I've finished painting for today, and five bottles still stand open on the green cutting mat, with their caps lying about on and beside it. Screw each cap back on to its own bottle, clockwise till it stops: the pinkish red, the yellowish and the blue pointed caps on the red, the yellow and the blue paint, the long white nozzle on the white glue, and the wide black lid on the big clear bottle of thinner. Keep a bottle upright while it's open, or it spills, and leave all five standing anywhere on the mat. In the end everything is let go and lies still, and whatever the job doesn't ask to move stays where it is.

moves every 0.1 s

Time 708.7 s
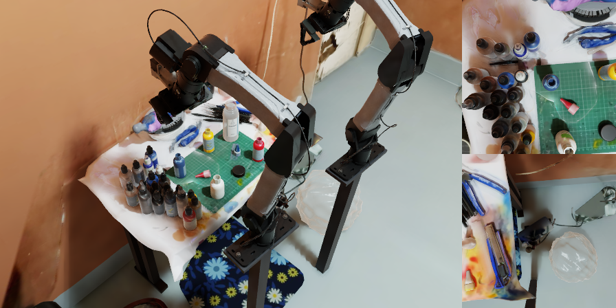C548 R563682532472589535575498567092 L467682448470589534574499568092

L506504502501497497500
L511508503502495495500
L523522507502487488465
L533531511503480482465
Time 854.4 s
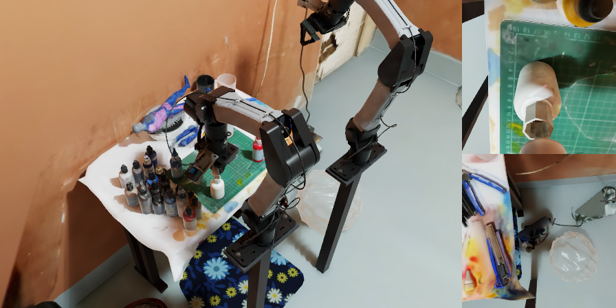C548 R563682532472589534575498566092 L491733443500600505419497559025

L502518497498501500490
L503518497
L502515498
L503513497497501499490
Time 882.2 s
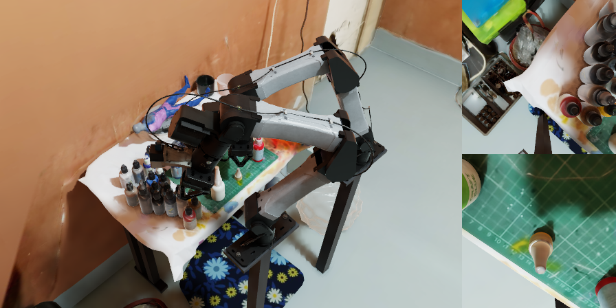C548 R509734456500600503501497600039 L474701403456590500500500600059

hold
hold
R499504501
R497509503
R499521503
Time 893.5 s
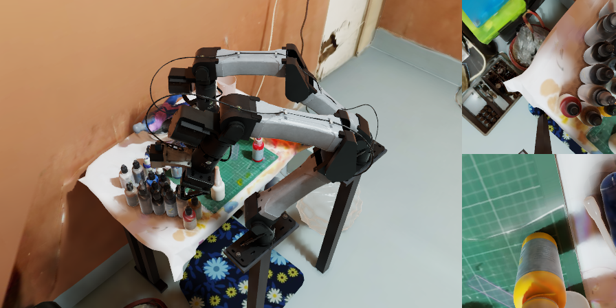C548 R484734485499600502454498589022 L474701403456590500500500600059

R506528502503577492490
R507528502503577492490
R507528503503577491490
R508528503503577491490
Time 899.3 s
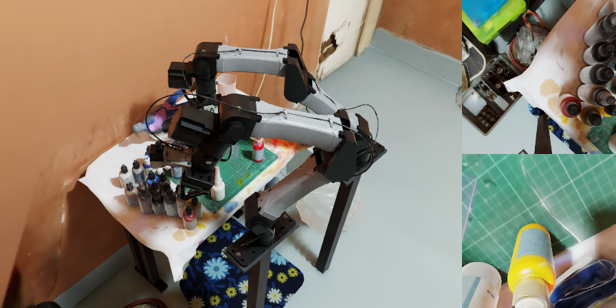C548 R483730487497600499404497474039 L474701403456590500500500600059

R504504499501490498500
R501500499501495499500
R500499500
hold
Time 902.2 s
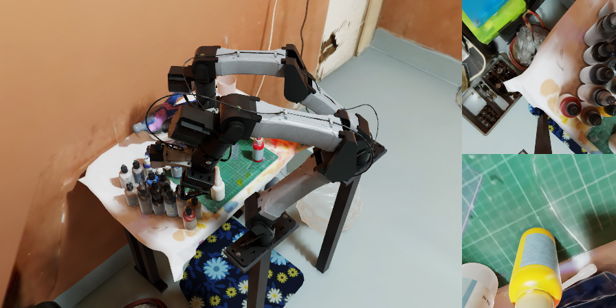C548 R483733487499600499406499465039 L474701403456590500500500600059

R504495499
R503493499500500502500
R502490499
R502489499
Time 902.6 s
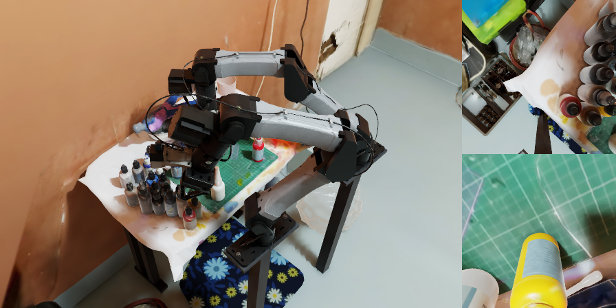C548 R484735487500600499406500465039 L474701403456590500500500600059

R501489499
R502489499
R502489500
R502489500
R502489499
R502489499
R502489499
R502489499
R502489499
R501489500
R500492500
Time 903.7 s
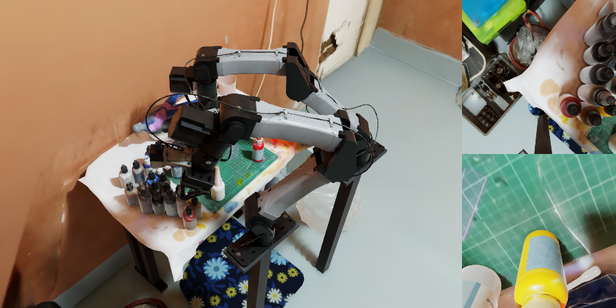C548 R484734487499600499406499465039 L474701403456590500500500600059

R500496500
R500497499
R500497499
R500497500
R500497500
R500497500
R500497500
R500497500
R500497499
R500497499
R500497500
R500498500
R500498500499500501470
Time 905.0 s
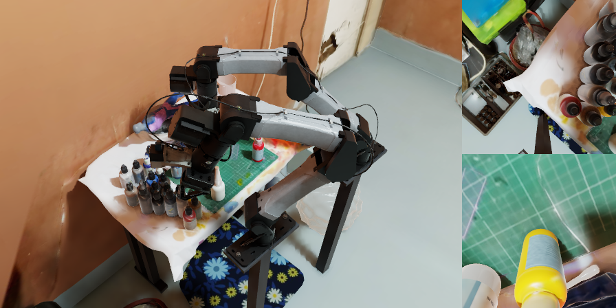C548 R484733487499600499406499465039 L474701403456590500500500600059

R500498500499500501470
R500498499499500500486
R500498498499500500489
R500498498500500501489
R499498498500500501489
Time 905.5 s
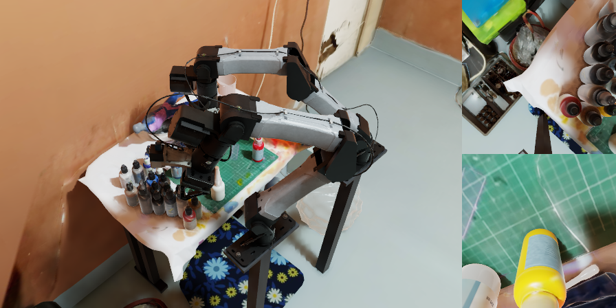C548 R484733487498600499406498465021 L474701403456590500500500600059

R500498499
R500498500
R500498500
R499498500
R500498499
R500498499
R500498500
R500498500
R500498500
R500498500
R500498500
R500498499
R500498499
R500498499
R500498500
R500498500
R499498500
R499498500
R499498500
R499498500
R499498500
R499498500
R499498500
R499498500
R499498500
R501508499499501498490
R504519499499501495490
R507527499499501492490
R510534498499501489490
R511534499500522489490
R510533499501545490490
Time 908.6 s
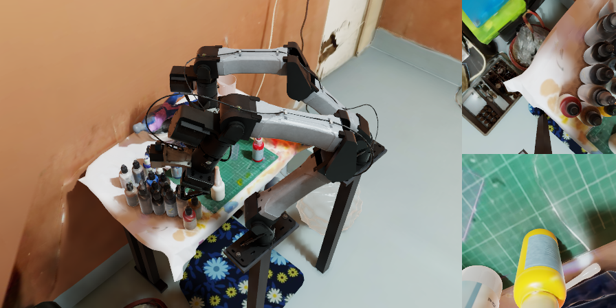C548 R484733487498600500404498473021 L474701403456590500500500600059

R510533499501563490490
R511533499502572490490
R511533499501545490490
R511533498499515490490
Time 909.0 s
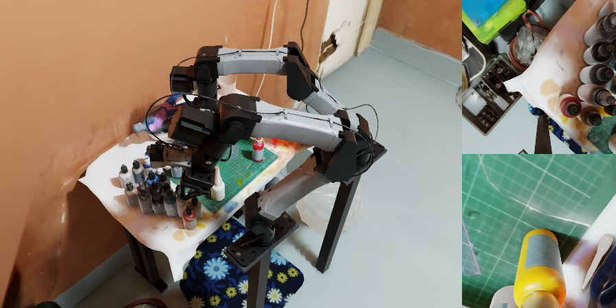C548 R485733487498600501403498524021 L474701403456590500500500600059

R511533499499501490490
R511533499499499490490
R511533498499520490490
R511533498500540490490
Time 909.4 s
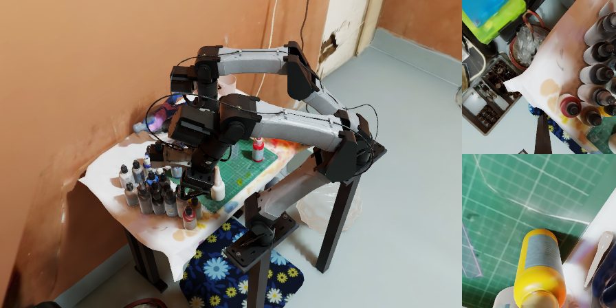C548 R485733487498600501404498527021 L474701403456590500500500600059

R512533498501558490490
R511533497501568490490
R511533497502573490490
R511533497502575490490
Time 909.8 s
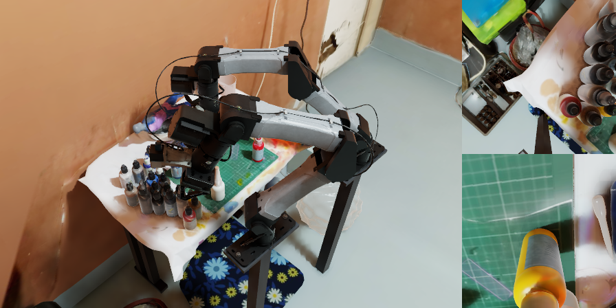C548 R486733487499600502433498574021 L474701403456590500500500600059

R510533497502576490490
R510533497502576490490
R510533496502576490490
R510533496503576490490
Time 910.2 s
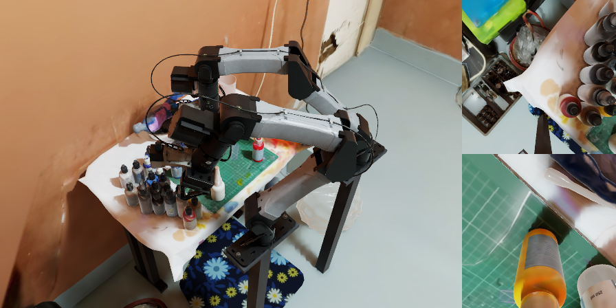C548 R486733486500600502498498600021 L474701403456590500500500600059

R509533496503576490490
R509533496503576490490
R513544495503563487490
R517556495502549483490
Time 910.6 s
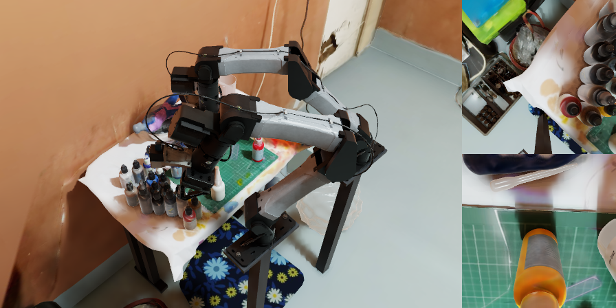C548 R486733485502600502567497574021 L474701403456590500500500600059

R522566494502538479490
R527577494501533476490
R527576494501530476490
R525574495501529477490
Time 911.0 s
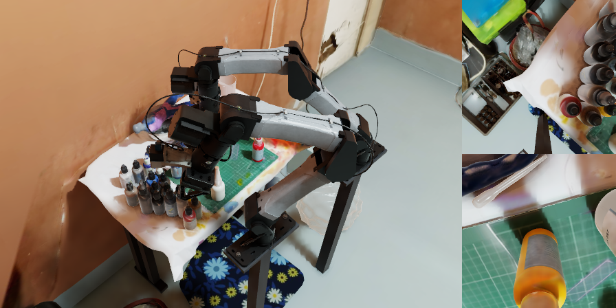C548 R486733485503600501586497551021 L474701403456590500500500600059

R525574495501529477490
R525574495501529477490
R525574495501528476490
R525574495501528476490
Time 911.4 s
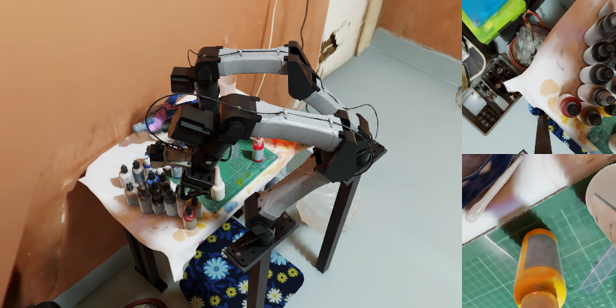C548 R486733485503600500596497528021 L474701403456590500500500600059

R524574495501528477490
R524575495502528477490
R525574496501521477490
R525574496500515476490
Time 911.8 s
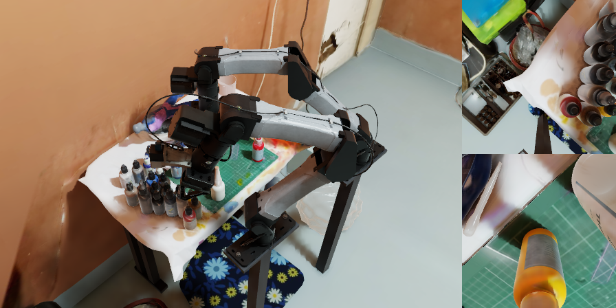C548 R486733484503600500600497509021 L474701403456590500500500600059

R526574496499509476490
R525574496499506477490
R525575496499505477490
R525574496499504477490
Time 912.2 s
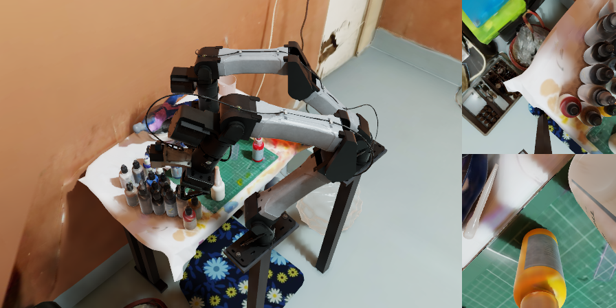C548 R486733484503600500600497504021 L474701403456590500500500600059

R526574496499504476490
R526574496499504476490
R525574496499503477490
R517554498499502483490
R509532501500500489490
R503514501501500495490
R497496502501500501490
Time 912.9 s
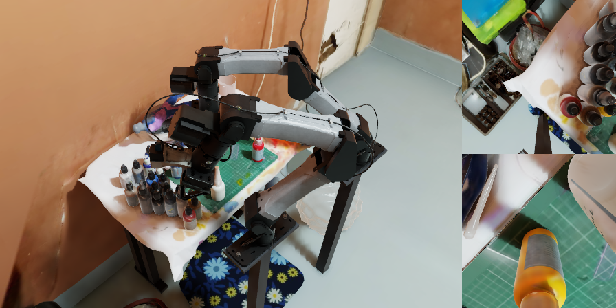C548 R486733484503600500600497504021 L474701403456590500500500600059

R497497501501500501514
R497498501501500501514
R497499501501500501510
R497499501
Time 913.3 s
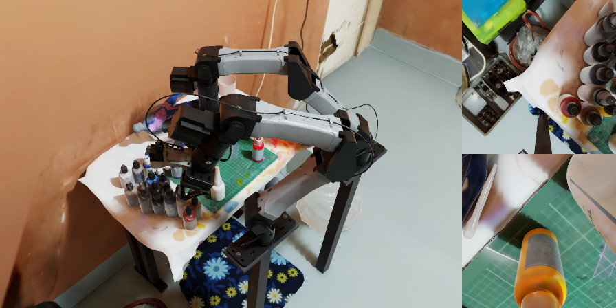C548 R486733484503600500600497504034 L474701403456590500500500600059

R498499501
R498499501
R498493501501501501500
R498488501501500503500
R497474501502500506500
R498462501502500509500
R504449501502501511500
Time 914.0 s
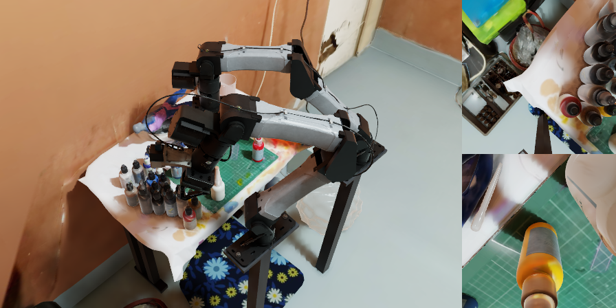C548 R486727484499600500600501504034 L474701403456590500500500600059

R510441500502501512500
R521442499502501510500
R530449498502500507500
R529467498
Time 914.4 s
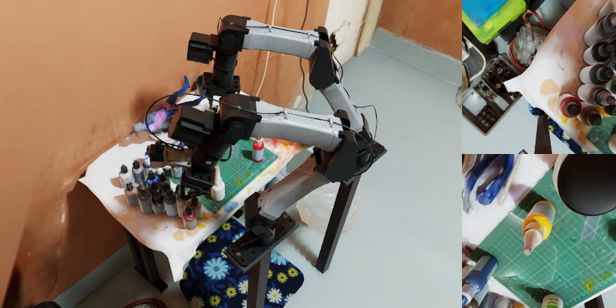C548 R493707484486599501599514504034 L474701403456590500500500600059

R522481499
R512496500
R506504500
R503506501
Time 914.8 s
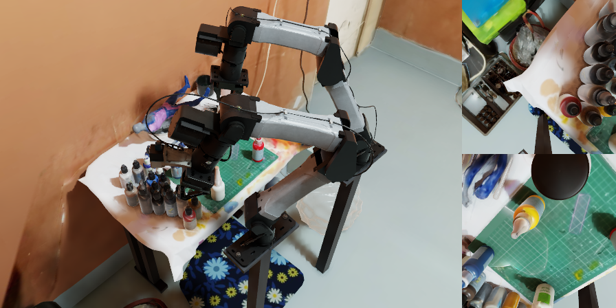C548 R497703483486599501599514504034 L474701403456590500500500600059

R503505501
R503505501
R503505501
R502505501
R502505501
R502505501
R502505501
R502505501
R502505501
R502505501
R502505501
R502505501
R501505501
R501504501
R500503500
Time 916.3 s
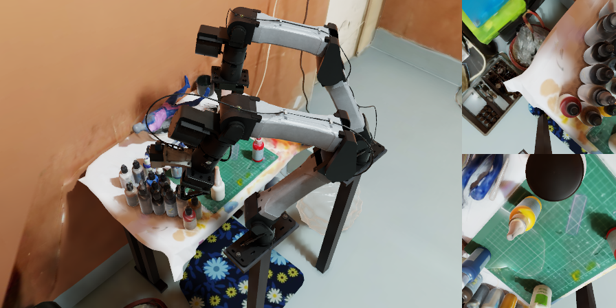C548 R497703484487599502599513504034 L474701403456590500500500600059

R500503500
R500502500
R500502500
R500502500
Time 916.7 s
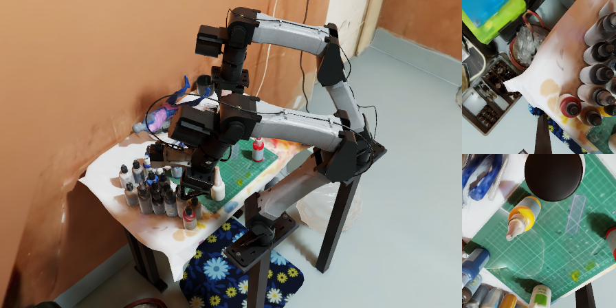C548 R498703484487599502599513504034 L474701403456590500500500600059

R500502500
R500502500
R500502500
R500502500
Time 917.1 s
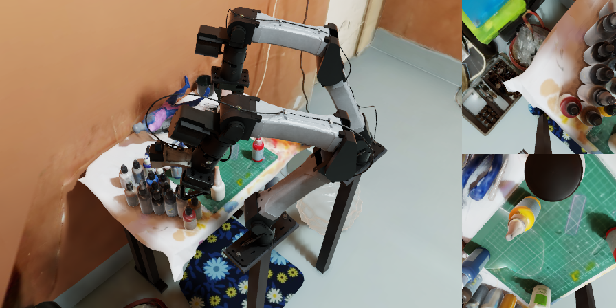C548 R498703484487599502599513504034 L474701403456590500500500600059

R500502500
R500502500
R500502500
R500502500
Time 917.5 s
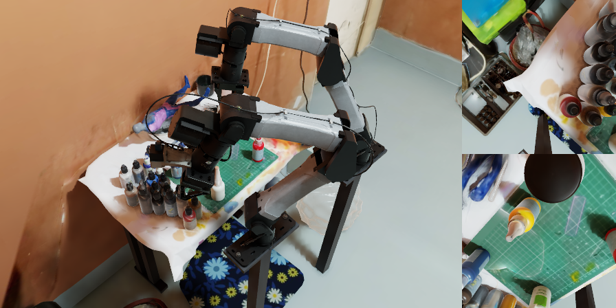C548 R498703484487599502599513504034 L474701403456590500500500600059

R500502499
R499502499
R499502499
hold
R499502499
done
